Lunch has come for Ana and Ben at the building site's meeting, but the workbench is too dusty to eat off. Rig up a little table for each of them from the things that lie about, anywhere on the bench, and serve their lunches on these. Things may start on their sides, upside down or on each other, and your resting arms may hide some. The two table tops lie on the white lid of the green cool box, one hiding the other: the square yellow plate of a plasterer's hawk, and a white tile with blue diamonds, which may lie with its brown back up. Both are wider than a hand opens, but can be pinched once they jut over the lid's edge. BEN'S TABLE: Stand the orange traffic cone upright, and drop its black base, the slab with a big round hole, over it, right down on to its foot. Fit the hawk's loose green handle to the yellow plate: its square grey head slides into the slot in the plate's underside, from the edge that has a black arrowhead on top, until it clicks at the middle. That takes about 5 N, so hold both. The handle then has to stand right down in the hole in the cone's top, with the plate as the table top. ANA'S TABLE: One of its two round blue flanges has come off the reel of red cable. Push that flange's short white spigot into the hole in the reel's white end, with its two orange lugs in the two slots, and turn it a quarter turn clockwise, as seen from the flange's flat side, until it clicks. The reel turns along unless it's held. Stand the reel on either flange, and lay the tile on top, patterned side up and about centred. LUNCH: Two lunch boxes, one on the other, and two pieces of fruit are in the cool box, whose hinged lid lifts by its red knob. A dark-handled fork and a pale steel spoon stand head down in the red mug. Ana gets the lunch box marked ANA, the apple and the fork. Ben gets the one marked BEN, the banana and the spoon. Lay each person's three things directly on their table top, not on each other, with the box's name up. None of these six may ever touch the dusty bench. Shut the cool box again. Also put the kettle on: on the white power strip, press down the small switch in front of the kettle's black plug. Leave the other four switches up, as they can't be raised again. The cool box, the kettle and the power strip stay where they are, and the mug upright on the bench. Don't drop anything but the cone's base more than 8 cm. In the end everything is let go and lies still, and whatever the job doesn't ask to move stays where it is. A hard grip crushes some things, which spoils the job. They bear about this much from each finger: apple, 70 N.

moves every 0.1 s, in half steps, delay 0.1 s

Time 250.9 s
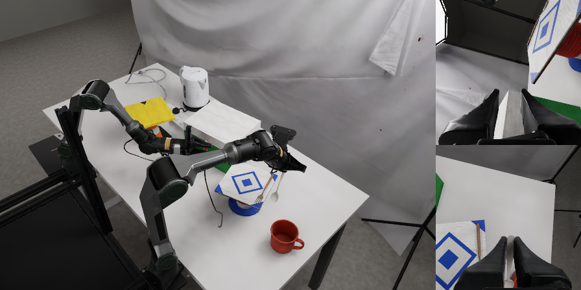C542 R548697445543579544581488443009 L489715483599505490492594468026

R445488542490468494491 L449478522472488513500
R443488544490466492491 L447478528470486513500
R441486548490464490491 L443476534468486515500
R451486543492468490491 L453482531472488515500
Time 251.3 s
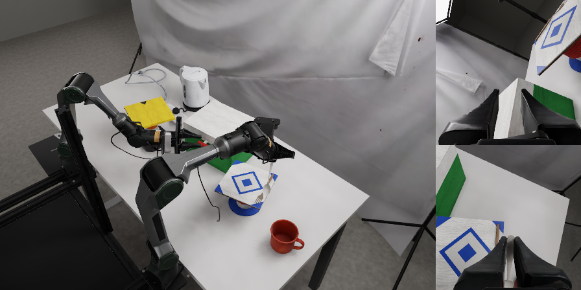C542 R538694452537580548590482460009 L480708488600509497491587452026

R449488544492468490491 L453482535470486515500
R445486548492464490491 L449480542468484515500
R453488543494468490491 L455484541472486513500
R451490545494468490491 L453482543472486513500
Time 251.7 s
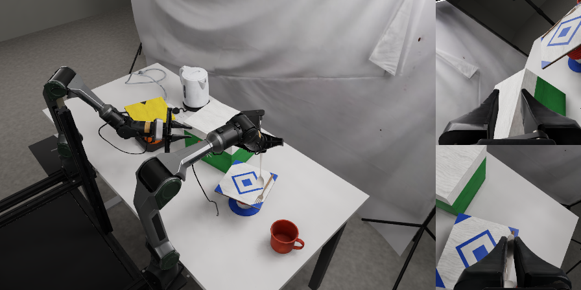C542 R529692459532580551595476478009 L472702494599513502491578438026

R449490546492466490491 L449478546470486513500
R451492543492468490491 L453482543472488513500
R451494543492468490491 L451480543472488513500
R453500543492470490491 L447478542472488513500
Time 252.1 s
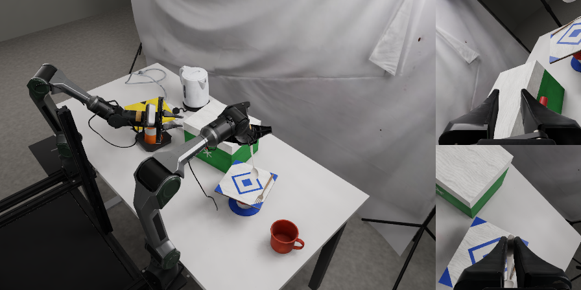C542 R521691465527580554596471494009 L464696501598518507493568427026

R451500543492468492491 L443476542472488515500
R451504543492468492491 L441474542474486513500
R451508543492468492491 L439474542476486513500
R451512545490468492491 L437468540478486511500
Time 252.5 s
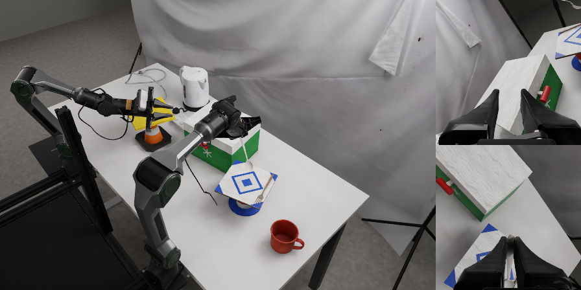C542 R513689472522580556594466511009 L454691509596524512496556417026

R467512533492478494491 L457476527482490509500
R465512533492478494491 L455474525486490508500
R461514535492474494491 L449472528488488510500
R453514541492470492491 L437466534486486510500
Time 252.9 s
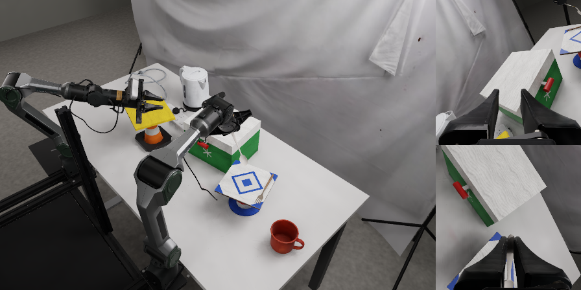C542 R507690477518581556590463524009 L445686514594529517501549413026

R465514531494476494491 L455476523488490508500
R461514531494476494491 L451478521492488508500
R457514535492474492491 L441478522490486508500
R449516540490470492491 L429472530490480510500
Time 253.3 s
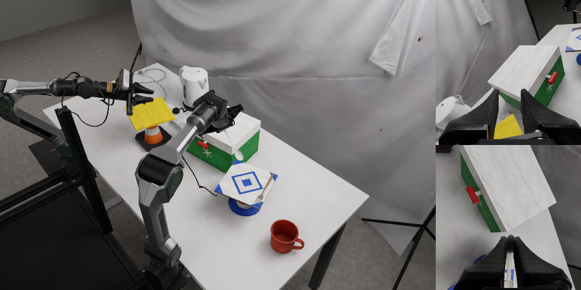C542 R500691481514582556584461537009 L436681519592532523507544410026

R461516529492478494491 L449480520494486508500
R461518529492476494491 L445482518494486508500
R455518531492474492491 L435482520494482510500
R447520536492470490491 L423478524492478510500
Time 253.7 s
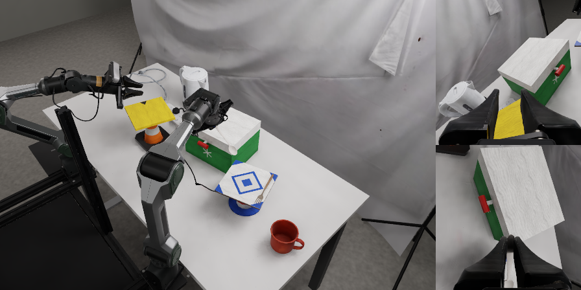C542 R493692486509583555577459549009 L426677523588536530514541410026

R439520538492468490491 L417480520492476510500
R439520538492468490491 L413484517492476512500
R439520538492468490491 L412486513492474512500
R459518527494476492491 L440494508494482510500
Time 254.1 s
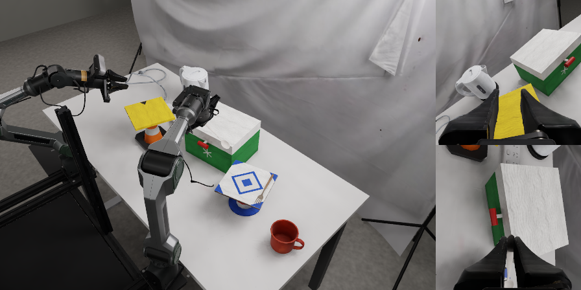C542 R482693492504584554566457562009 L411673526582540541526538411026

R453520529494474492491 L444496504494484508500
R441522532492470488491 L440496504494482506500
R445520532492472488491 L446494502496484506500
R435522534492468488491 L466496499496490504500
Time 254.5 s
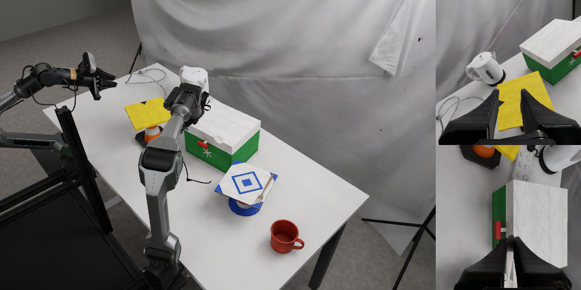C542 R474695496501585552553455572009 L402672526577543548534537413026

R433524536494466486491 L486498500498496504500
R441522530494470488491 L494500500
R435524532494468486491
R431524536496466484491
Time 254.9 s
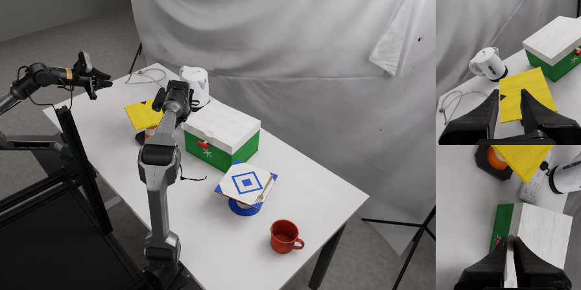C542 R464697501498586551538454580009 L400672526576543549535536414026

R441524532496470484491
R437526532496470484491
R433526534497468482491
R439524532498470484491
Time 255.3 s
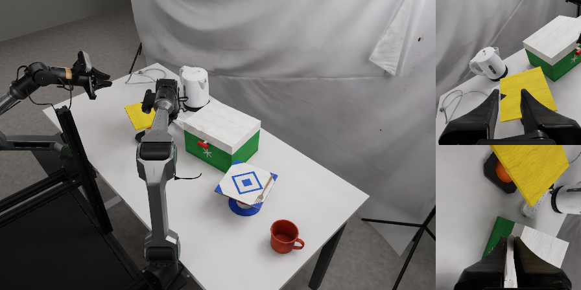C542 R454700507497587550520452585009 L400671526575544549535537414026

R433526532499470482491
R431528534499468480491
R439528532499472482491
R435530534501472480491
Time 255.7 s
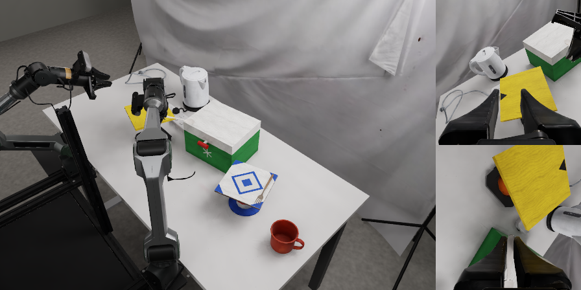C542 R443702512497587550501450587009 L400671526575544549535537414026

R433532536501472478491
R439530534503474480491
R437534536503472478491
R441532534503474478491
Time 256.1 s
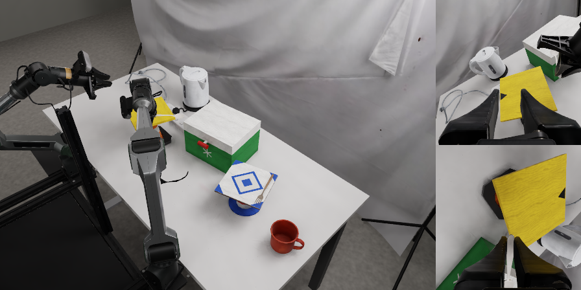C542 R432706518498586551484449585009 L400671526575544549535536414026

R445530534505478480491
R459526523502484484491
R471530517500488488491
R482532513500490490491
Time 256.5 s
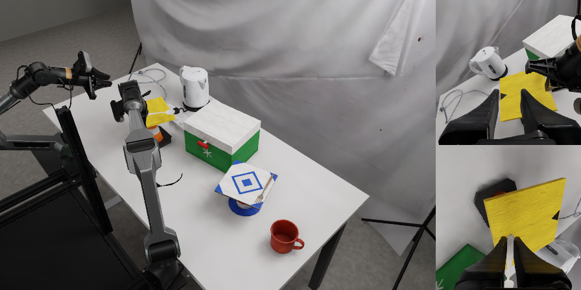C542 R425710522500585553471449581009 L400671526575544549535536414026

R484534514500492492491
R486532514502492494491
R488528512502494494491
R490530508500494496491
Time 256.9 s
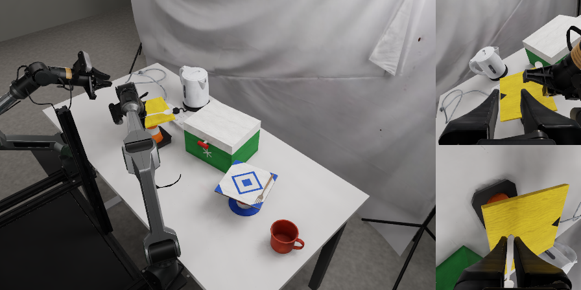C542 R423712524501584555467449579009 L400671526575544549535536414026

R494534504
R496536502
R498536502
R498526502
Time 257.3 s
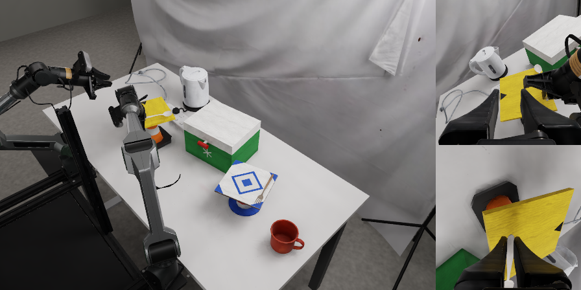C542 R423716524501584554466450579009 L400671526575544549535536414026

R498516502
R498510502
R498508502
R498508502
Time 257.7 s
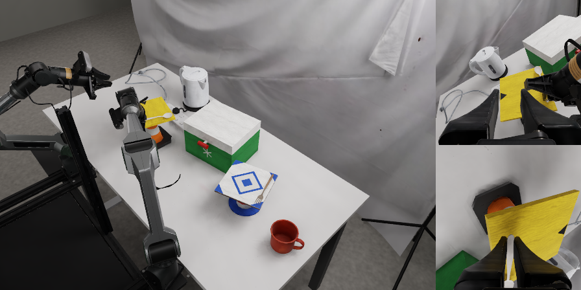C542 R423717524501584554466450579009 L400671526575544549535536414026

R498508502
R498508502
R498506500
R500506500
R500506500
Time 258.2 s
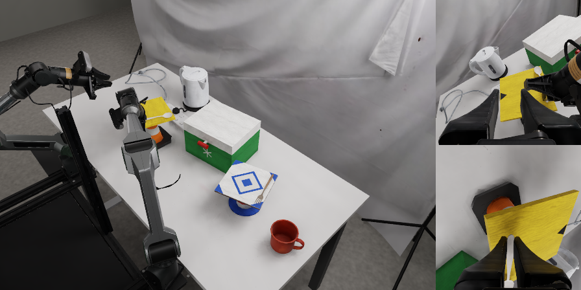C542 R423717524501584554466449579009 L400671526575544549535536414026

hold
hold
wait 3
R500500500500500500514
R500500500500500500511
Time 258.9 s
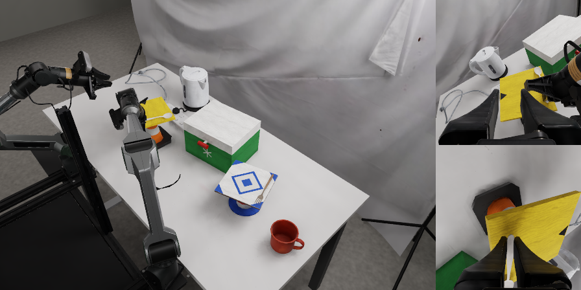C542 R423718524501584554465450579011 L400671526575544549535536414026

R500500500500500500508
hold
hold
hold
